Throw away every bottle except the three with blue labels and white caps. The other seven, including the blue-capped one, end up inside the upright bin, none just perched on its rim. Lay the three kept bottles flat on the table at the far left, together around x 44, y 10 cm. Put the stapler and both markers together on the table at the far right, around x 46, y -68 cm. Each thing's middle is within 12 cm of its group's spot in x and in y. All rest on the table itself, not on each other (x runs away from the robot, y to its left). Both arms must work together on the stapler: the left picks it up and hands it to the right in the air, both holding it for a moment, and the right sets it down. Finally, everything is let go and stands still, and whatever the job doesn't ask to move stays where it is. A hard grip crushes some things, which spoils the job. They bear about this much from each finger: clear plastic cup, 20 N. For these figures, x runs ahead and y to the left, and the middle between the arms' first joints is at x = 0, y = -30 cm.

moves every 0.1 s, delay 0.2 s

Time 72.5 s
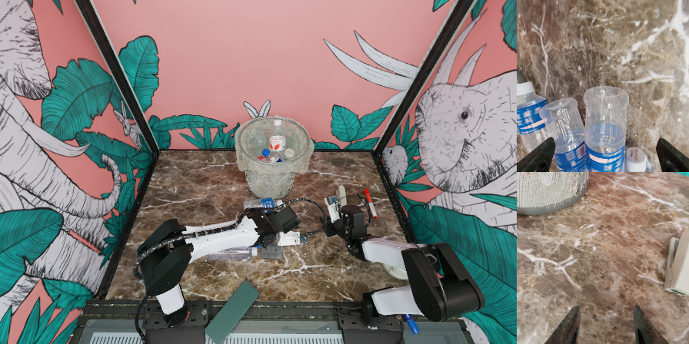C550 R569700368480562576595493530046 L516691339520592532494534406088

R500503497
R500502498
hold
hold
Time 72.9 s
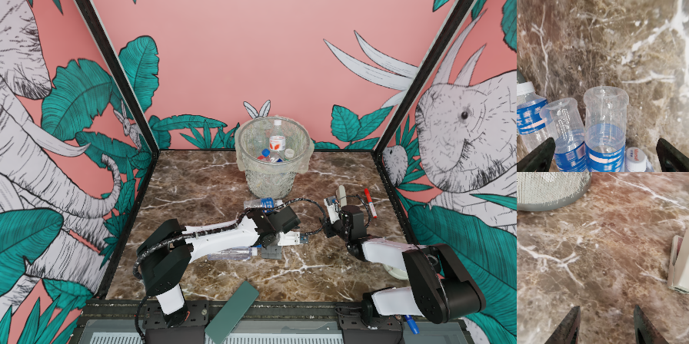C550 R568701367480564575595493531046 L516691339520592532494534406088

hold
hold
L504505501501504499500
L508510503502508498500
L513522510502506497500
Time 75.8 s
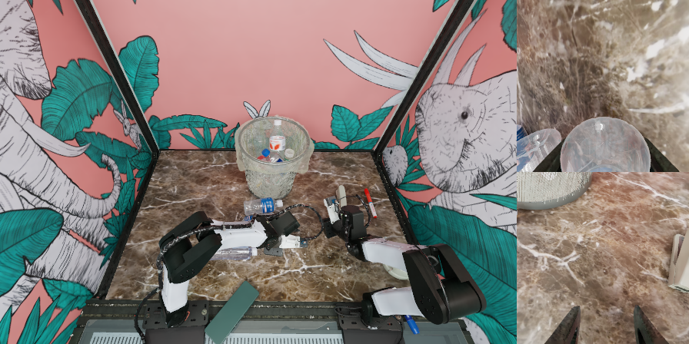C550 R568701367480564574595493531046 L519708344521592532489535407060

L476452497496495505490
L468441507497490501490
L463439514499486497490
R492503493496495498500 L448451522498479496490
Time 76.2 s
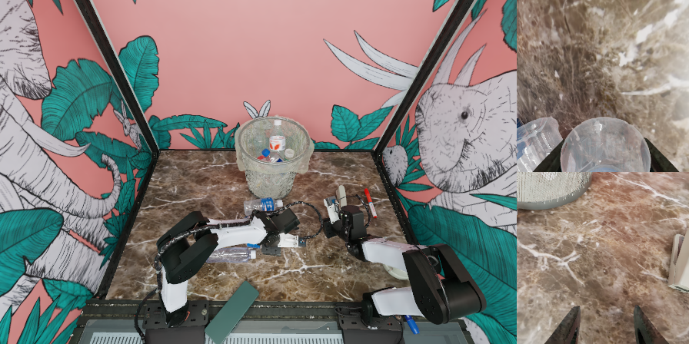C550 R568701367480564574595493531046 L516704343516595527489529405060

R484506486492491496500 L438464525497474496490
R468507474486483492500 L430475528497470496490
R457509463481476488500 L426481527496469496490
R446507456478470485500 L425488525496468497490
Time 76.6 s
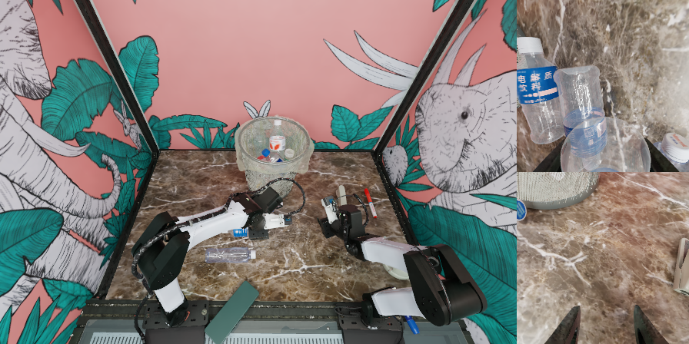C550 R564700367477565572593492536046 L501691353514595529512528405060

R443507453477467482500 L426490525495468496490
R441505452477466481500 L427492524496467496490
R442508452477466479500 L428493524496467496490
R444511451477467477500 L430493526496468496490
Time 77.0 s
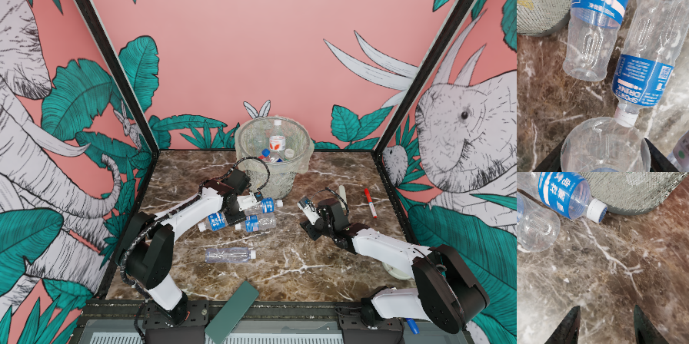C550 R543694360464575556575488565046 L476689365507596528545522414060

R447511450478468476500 L433494530496468495490
R450510451480470476508 L439496530497472495490
R454509453481472476508 L445497526497475496490
R461510457482475477510 L457496519497480497490
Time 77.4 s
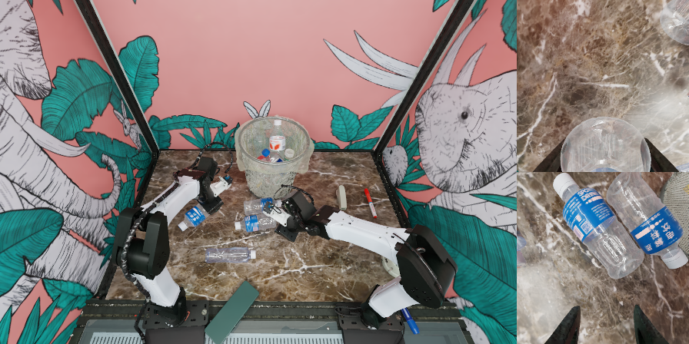C550 R516690351461586532545487588048 L452690376501597526574517435060

R466510460483477477506 L465494517498484497490
R473512462484480477509 L476494511499489498490
R477512463485482478506 L482493507499492499490
R483514466486484479508 L491493502499495500490
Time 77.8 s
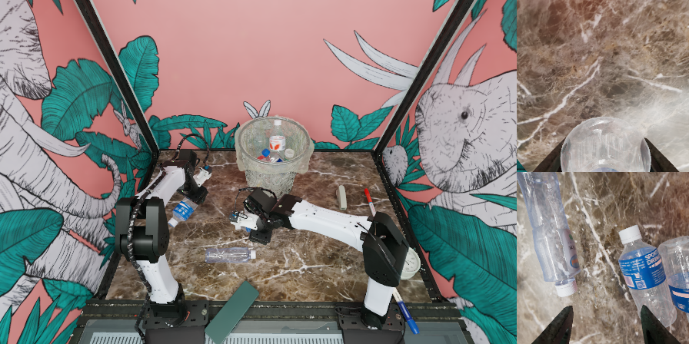C550 R494686344467593516518490598060 L437691384499597524587513452060

R488515469487486480506 L496492501
R493518474489489482508 L498492499
R495520478490492484505 L498492499
R498525482492494488500 L498492499
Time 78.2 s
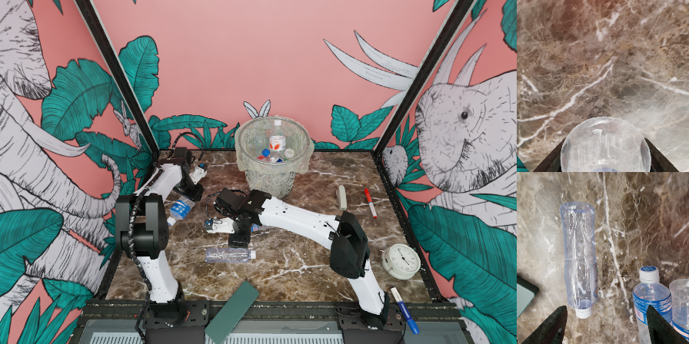C550 R478684338474596507501493600071 L434691385499597523589512455060

R498528487493496490500 L498492499
R506526488493498491500 L498493499
R508522490493498492500 L498496498
R512518489494499492500 L498497498
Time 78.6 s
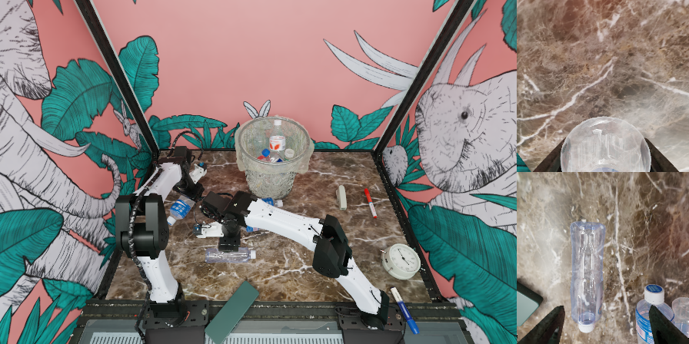C550 R472686337476597505496494600074 L434690386499597523589511456060

R513516490494499492500 L498497499
R513516490494499492500 L498497500
R513516490494499492500 L499497501
R512516490494499492500 L499497501
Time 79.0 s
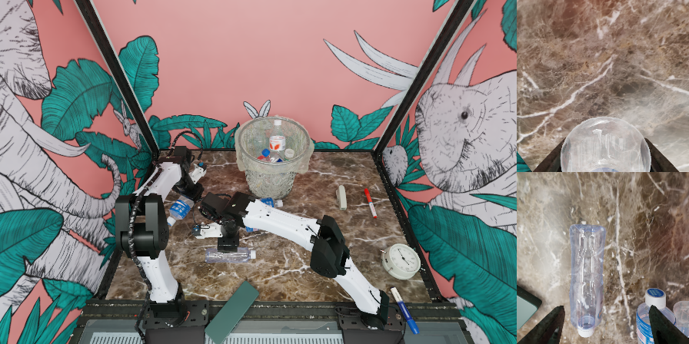C550 R471687336477597504495495600074 L434690385499598522589511456060

R510514492495499494500 L499497501
R507508495497499496500 L500497501
R504502497 L500497501
R502500499 L500497501
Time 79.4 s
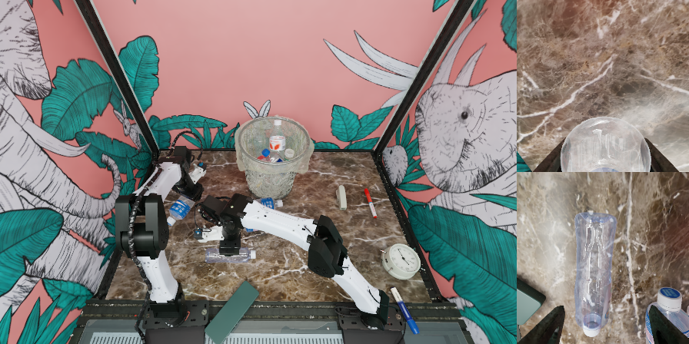C550 R474691334482598500494499600074 L434690385499598522589511456060

L500497501
L500497501
L500497501
L500498501
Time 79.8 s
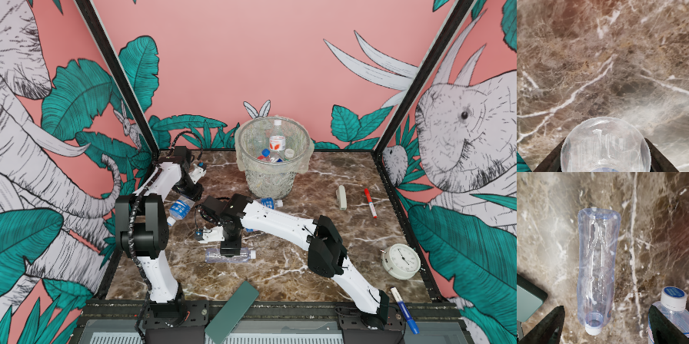C550 R474691334483599499494500600074 L434690385499598522589511456060

L500498501
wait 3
R495503496500505501500 L492501504500498499490
R489507493501509502500 L484503508499494498490
R483519494502507504500 L468506515497488497490
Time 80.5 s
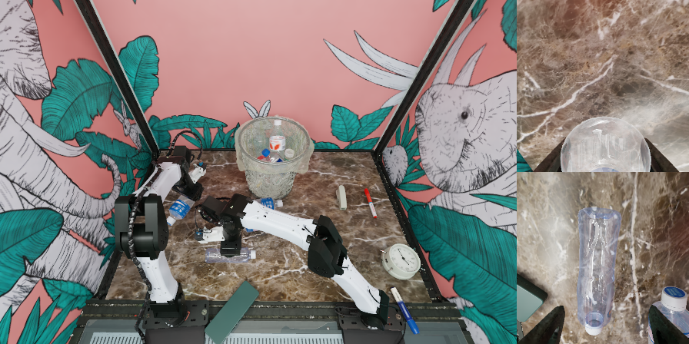C550 R474692334483599498494501600074 L433689385499597522589511457060

R477528499503503506500 L458514518494484495490
R480535505503502505500 L449525520490480493490
R482539509503502504500 L445531518487479490490
R488535507502502502500 L449530517488481490490
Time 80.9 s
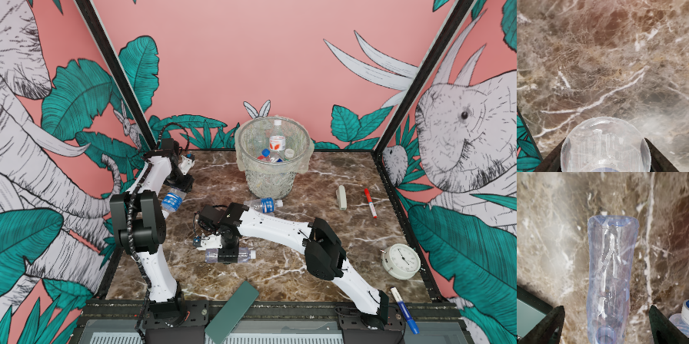C550 R472698330483599498496501600074 L421686393496596526594512469060

R493529505502502500500 L455527515489483490490
R496516504 L468526510490488491490
R497508503501502500500 L477526509492491492490
R498504503501502500484 L485534508494494493490
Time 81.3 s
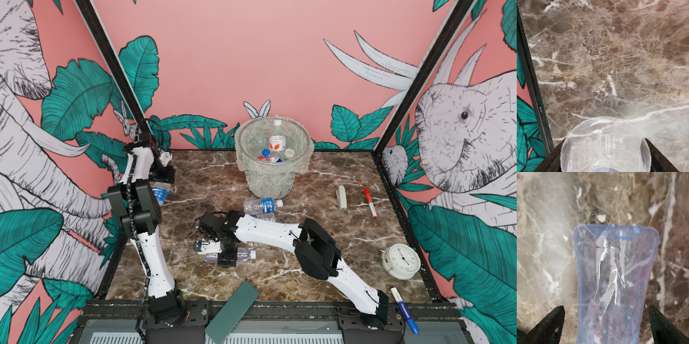C550 R471708330483599498496502600074 L400689403496598522599507490060

R497501504502502500484 L487541509496495494490
R497502503502502500471 L492549509498497495490
R497501504502502501479 L494553511500499497490
R497502504502502500488 L500548506499500497490
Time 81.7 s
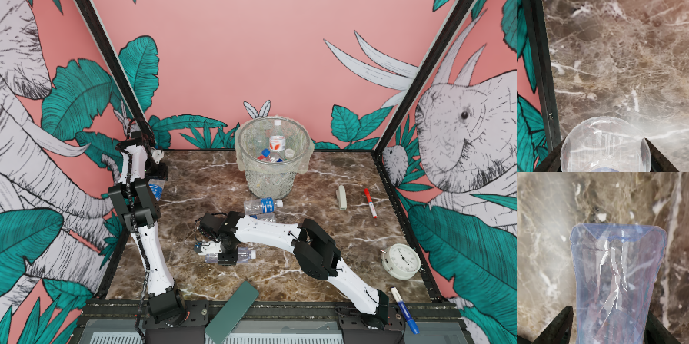C550 R471709330484599498497502600055 L392694408496598521600504497060

R497501504502502501490 L504545499496500496490
R501491503501502500482 L506538495494500495490
R505481503501502499482 L508533492493500495490
R511458507501504501482 L508529492494500495514
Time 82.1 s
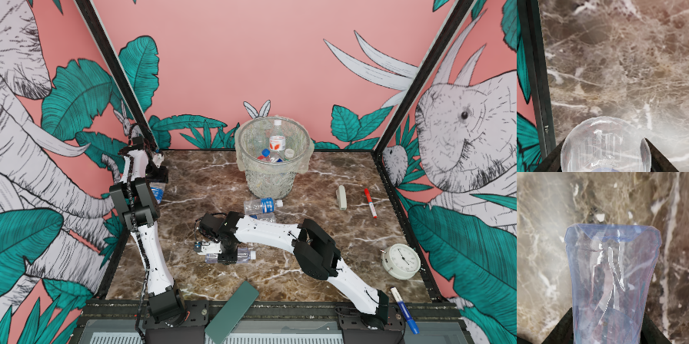C550 R471710330484599498498501600049 L391701410496597523600505499060

R515438512502506504490 L508527492494500495510
R519415522505510510490 L507527492494500495518
R520394532508513516490 L507526493494500495510
R524385540511516521490 L509517488493501495506
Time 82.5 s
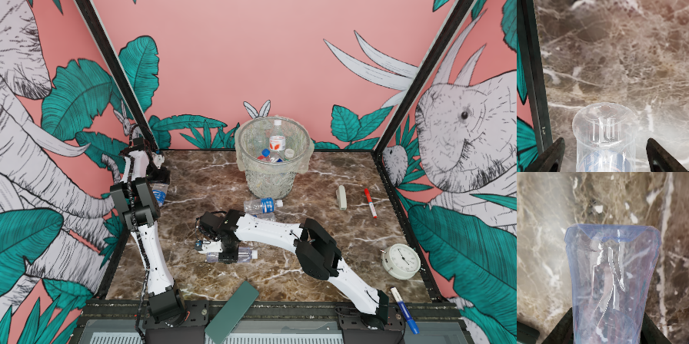C550 R473705331486599499501501600049 L391702410496598522600504499072

R528390541512517522490 L510508482491501494500
R533401539511517520490 L512492478491501495500
R536412537510517518490 L513476476492502495500
R537417538510518518490 L517470483497506498500
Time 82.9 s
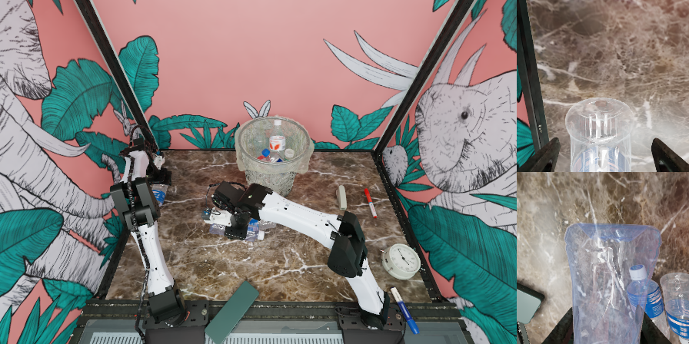C550 R479674343468594513517493598049 L392703407498598519600502498080

R538415538511518518490 L521466490503510500500
R536412537512517519490 L536468488505517501500
R534409535514516520490 L549474484505522502500
R530419529513514518490 L557484483503525501500
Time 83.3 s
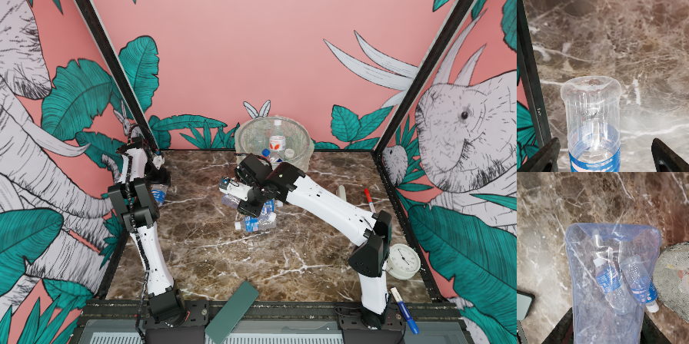C550 R489655356459587527536488593049 L394696402500599515600501496080

R527429523512511516490 L557490483502524500500
R521444515509508512490 L544494485501519499500
R517453510508506510490 L533497485500515499500
R513461504507503508490 L520498490500509499500
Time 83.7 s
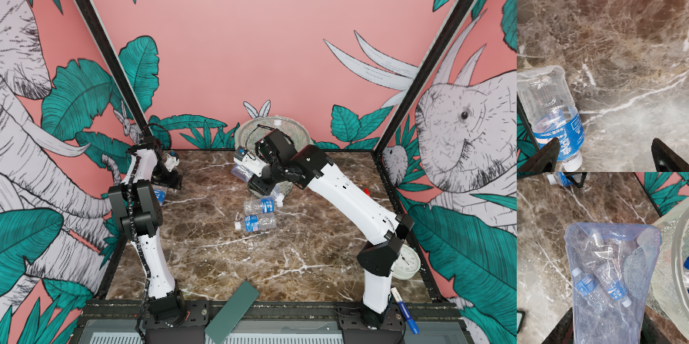C550 R497637366452578541550486585049 L410691396502599516597502475080

R509469501506502507490 L512499493500505499500
R508472500506501506490 L508499496500503499500
R508472500506501506490 L507499497500503499500
R508472500506501506490 L507498497500503499500
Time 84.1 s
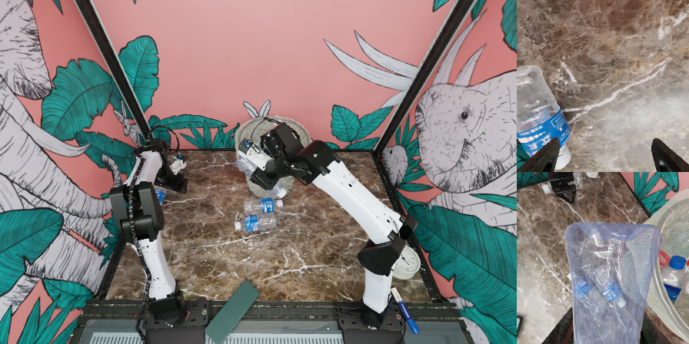C550 R498633368452576544553485584049 L415691393503599516595502469080

R508472500506501506490 L507498497500503499500
R507474499505501506490 L507498497500503499500
R504479500504501505490 L507499497
R500488501503500503490 L506499498
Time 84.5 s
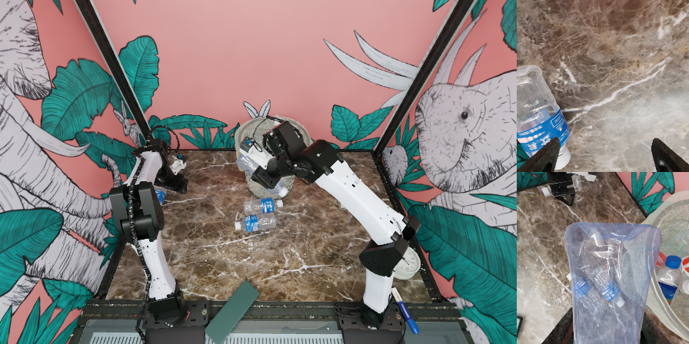C550 R500630368451574546554485583049 L415691393503599515595502468080

R497496503 L503500499
R496501503
R497502502
R497502502
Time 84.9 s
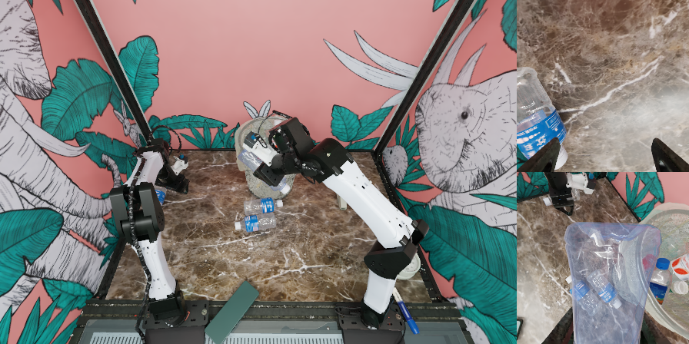C550 R501626367448571548555484582049 L417690392504599516594501466080

R498503502
R498503501
R498504501
R498504501
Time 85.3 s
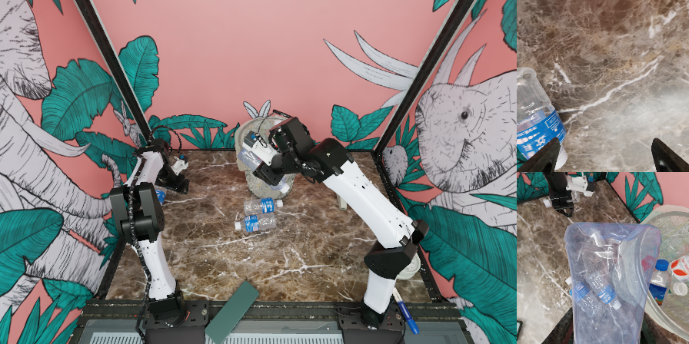C550 R501625368448570549555484582049 L417690392504599515594501466080

R498504501
R498504501
R499504501
R499504501
R499503500
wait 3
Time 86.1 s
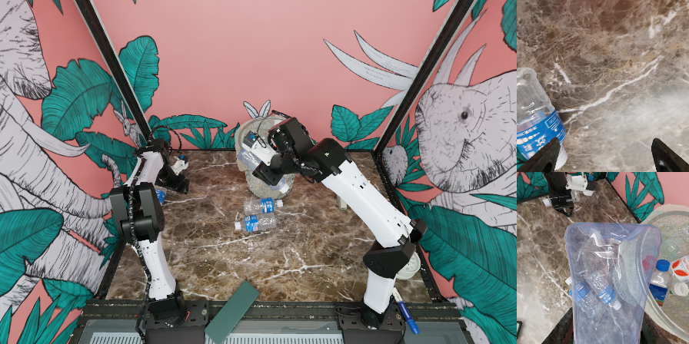C550 R500626368448571548555484582049 L417690392504599516594501466080

R504492505501502502490 L509499496501504500500
R508484511503505504490 L519498492501509500500
R517467523507510510490 L538496482501519500500
R524455533509514514490 L554491478503526500500
R530441546514517519490 L567490469502533500500
R532429554519518522490 L573490465502537499500
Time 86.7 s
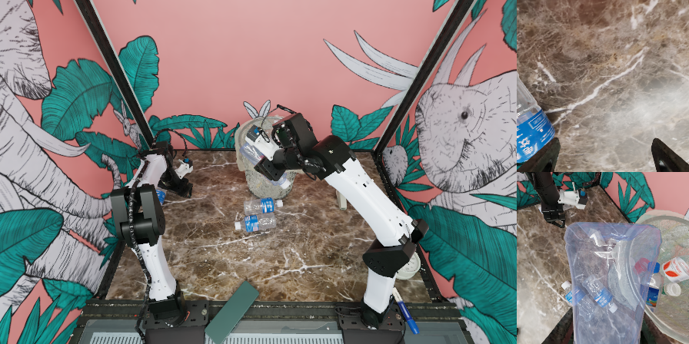C550 R503622372448567553559484579049 L424691387506599514590501457080

R528434559522517524490 L574493462501539499492
R524442561523516524490 L573495460500540499492
R519459557522513523490 L571497461500540499489
R518467552523512523490 L569498462499539499493
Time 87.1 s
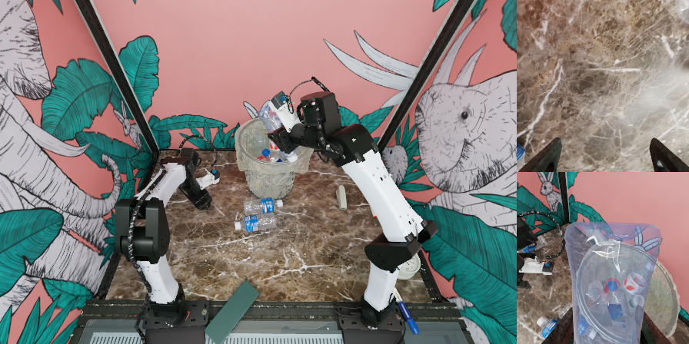C550 R514603389448544573575484564049 L448688375511599512567501426074

R518479543522510522490 L560502467499534499489
R521475532524509522490 L551505472499529499492
R524470523526508523490 L534512482500519499494
R526467518527508523490 L524516493501511499500
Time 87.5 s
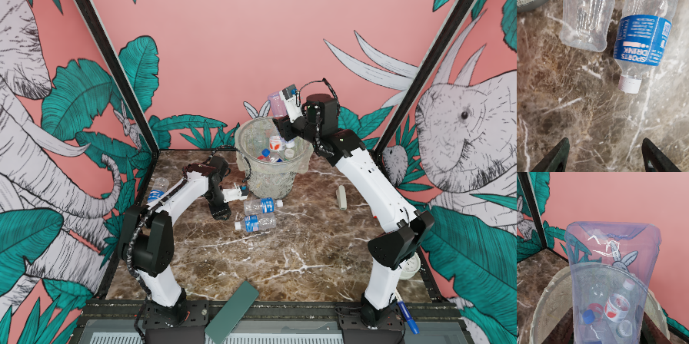C550 R518609408452528583585489552049 L470687363516598507532502405061

R526475514526507522490 L512513497500504500500
R525485512524506520490 L505508498499501500500
R520499506518505515490 L502506498
R516507503514504511490 L500506497
